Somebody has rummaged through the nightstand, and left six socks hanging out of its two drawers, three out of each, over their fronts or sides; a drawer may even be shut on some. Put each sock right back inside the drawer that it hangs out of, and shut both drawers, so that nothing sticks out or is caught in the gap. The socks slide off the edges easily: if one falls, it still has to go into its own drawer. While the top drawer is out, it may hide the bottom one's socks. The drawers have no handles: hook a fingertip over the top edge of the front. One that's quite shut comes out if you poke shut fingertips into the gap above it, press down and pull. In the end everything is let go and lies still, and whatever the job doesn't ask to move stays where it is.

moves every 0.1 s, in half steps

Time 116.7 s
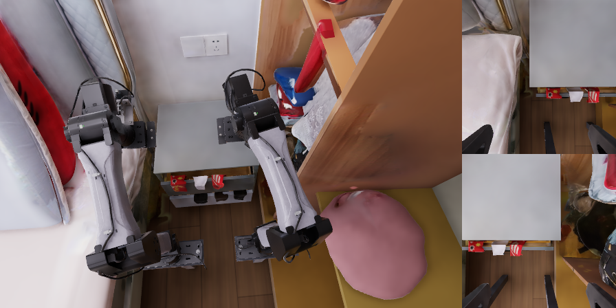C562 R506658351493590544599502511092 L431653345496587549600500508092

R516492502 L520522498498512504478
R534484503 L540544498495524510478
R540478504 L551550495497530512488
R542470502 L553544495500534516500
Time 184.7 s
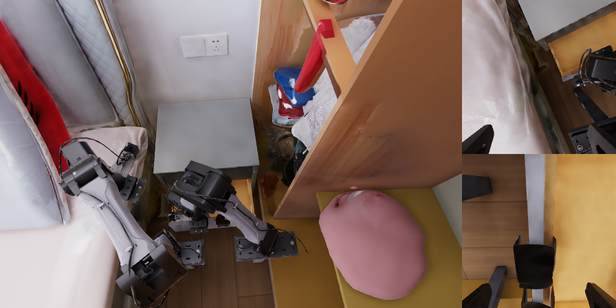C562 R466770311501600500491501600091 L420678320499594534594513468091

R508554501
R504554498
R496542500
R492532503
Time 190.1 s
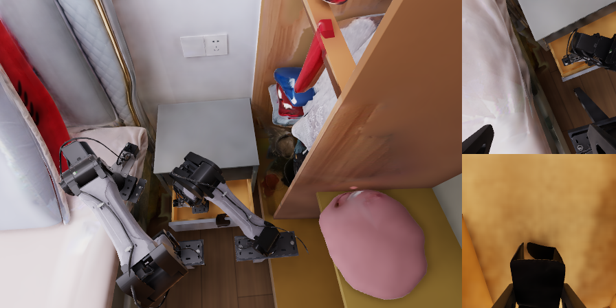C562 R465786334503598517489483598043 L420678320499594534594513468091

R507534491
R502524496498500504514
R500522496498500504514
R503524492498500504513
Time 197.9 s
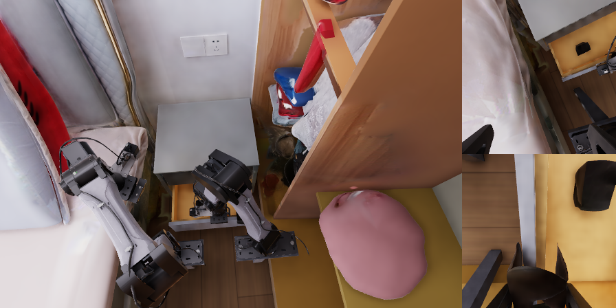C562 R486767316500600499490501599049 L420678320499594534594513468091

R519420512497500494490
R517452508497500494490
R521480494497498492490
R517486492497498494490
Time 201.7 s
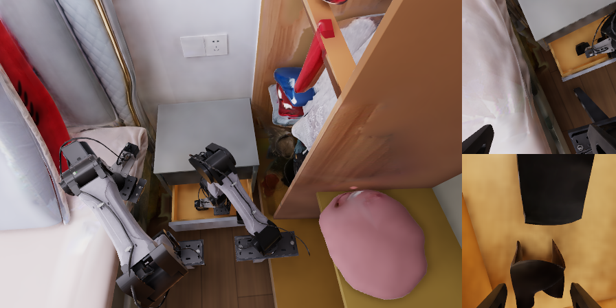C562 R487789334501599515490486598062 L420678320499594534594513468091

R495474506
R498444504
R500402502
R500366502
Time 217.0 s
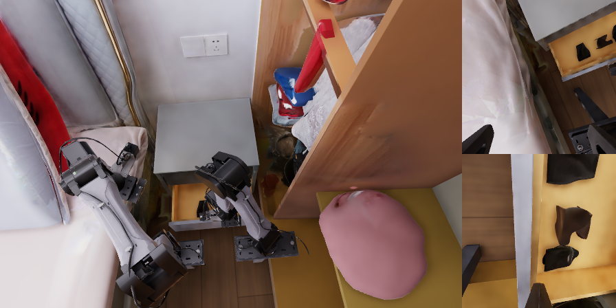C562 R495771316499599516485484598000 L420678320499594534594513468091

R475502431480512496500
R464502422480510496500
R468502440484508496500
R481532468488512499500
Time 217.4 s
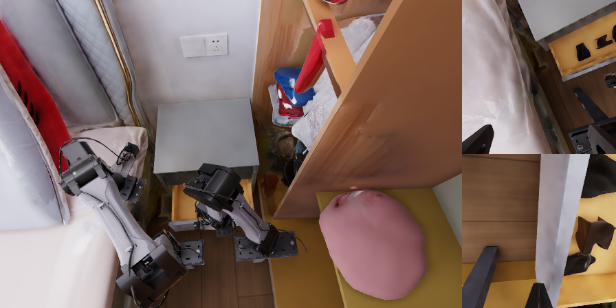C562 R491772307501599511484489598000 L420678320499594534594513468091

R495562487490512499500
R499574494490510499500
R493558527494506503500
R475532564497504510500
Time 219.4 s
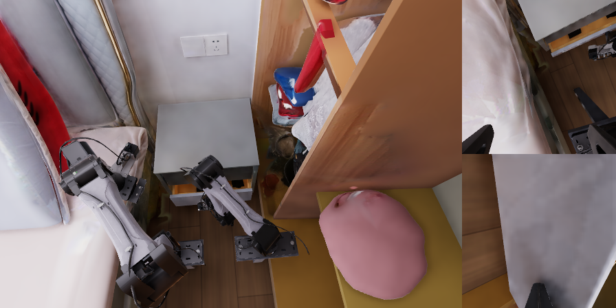C562 R490787343500580560487441580000 L420678320499594534594513468091

R471466583537502514500
R472468576533502513500
R476470572531502511500
R477472570529502511500
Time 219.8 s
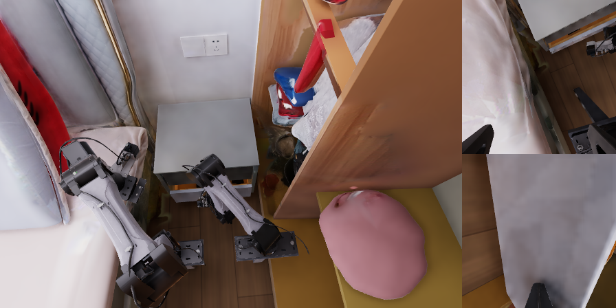C562 R489786349499577564487437576000 L420678320499594534594513468091

R477472570529502513500
R477472570529504513500
R477472568529504513500
R478472560527502513500
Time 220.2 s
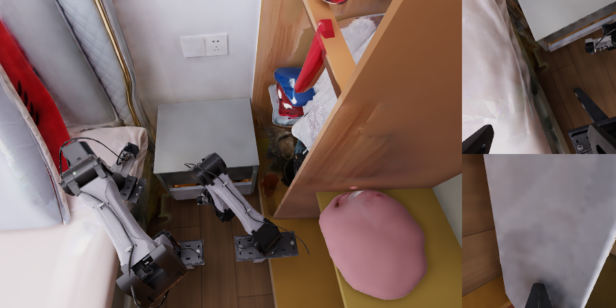C562 R488786352499575566487434574000 L420678320499594534594513468091

R478472554525502513500
R479474548525502513500
R479474546523502512500
R479474546523502512500
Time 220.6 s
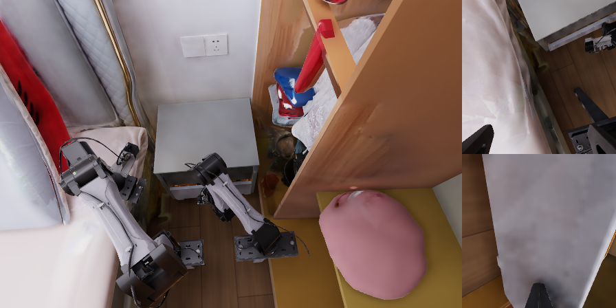C562 R488785353499574567487434574000 L420678320499594534594513468091

R479474546523502512500
R479474544521502512500
R480476536519502512500
R483476526515500510500
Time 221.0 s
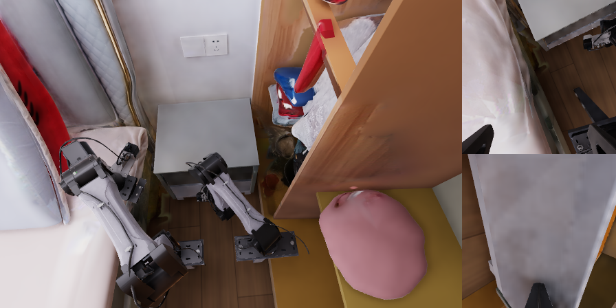C562 R487785357498571571489430570000 L420678320499594534594513468091

R486480517511500507500
R491484513509500507500
R491484513507502507500
R491484513507502507500
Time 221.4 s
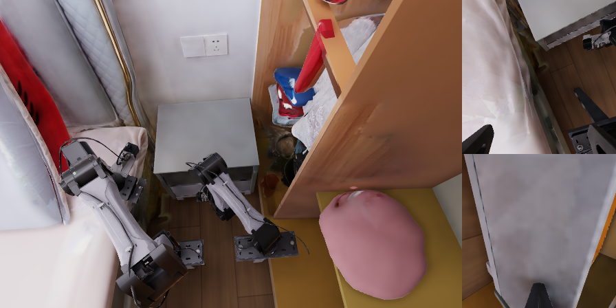C562 R487785357498570571489429569000 L420678320499594534594513468091

R491484513507502507500
R491484513507502507500
R491484513507502507500
R491484513507502507500
R491484513507502507500
R491484513507502507500
R491484513507502507500
R491474485507502507500
R495466455507502507500
R501458432507502507500
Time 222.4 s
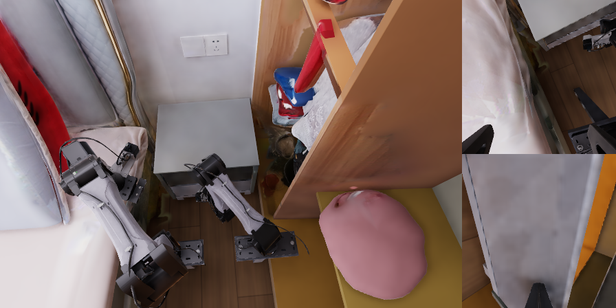C562 R485781356496566575490425566000 L420678320499594534594513468091

R507434414502502504540
R518416405496504500540
R521390418494506499540
R520384426494508499540
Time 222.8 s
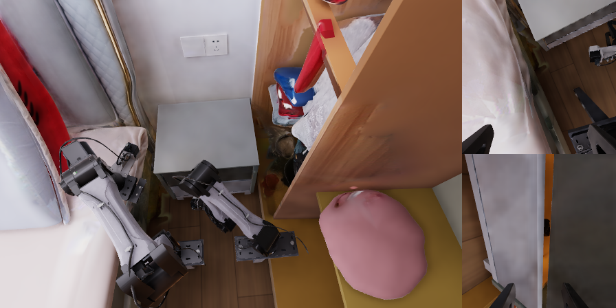C562 R482764346490561578494421561055 L420678320499594534594513468091

R534436441489508491540
R550492449482508482528
R561536456479508474511
R559542458479504474500
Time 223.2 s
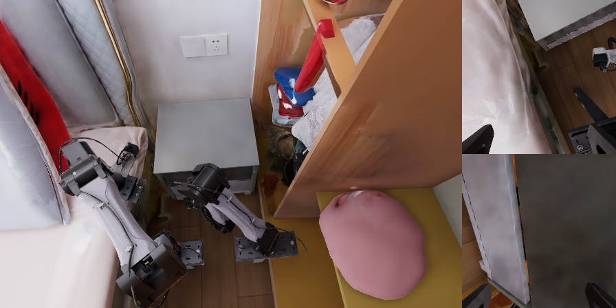C562 R480755344489560580498420560091 L420678320499594534594513468091

R552536461480504478500
R548532465482502480500
R543530468484502480500
R531522475488500485500
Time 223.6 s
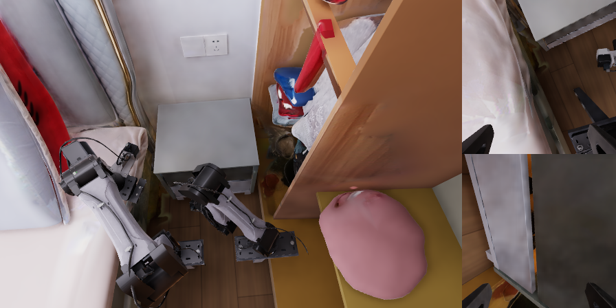C562 R485758341494564577495423563091 L420678320499594534594513468091

R520516484491500489500
R511512487493500491500
R505506492497498494500
hold
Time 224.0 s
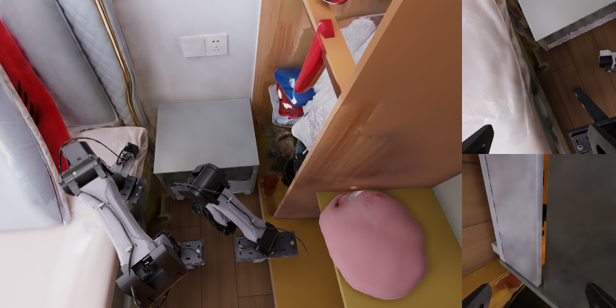C562 R487760339497567574492426566091 L420678320499594534594513468091

hold
R498496502
R498496502
hold
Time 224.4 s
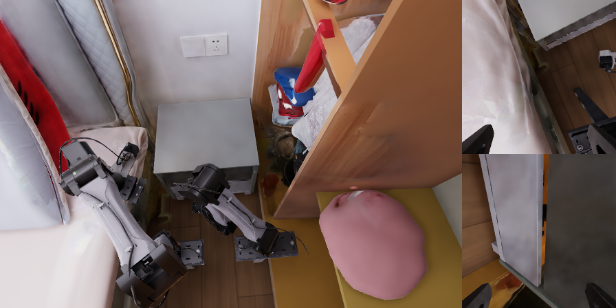C562 R487760339497567574492426566091 L420678320499594534594513468091

hold
hold
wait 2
R498498502
R498498502
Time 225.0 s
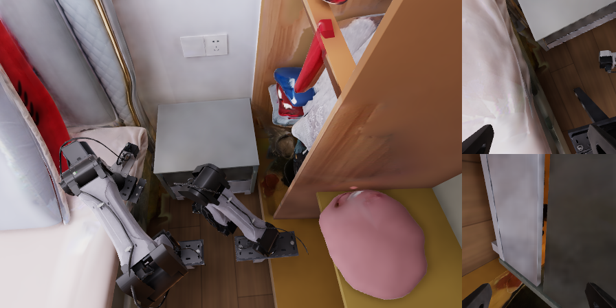C562 R487760339497567574491426566091 L420678320499594534594513468091

R498498502
hold
hold
hold
hold
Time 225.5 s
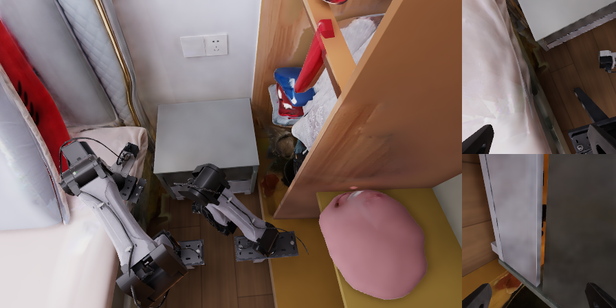C562 R487759339496566575491425566091 L420678320499594534594513468091

done
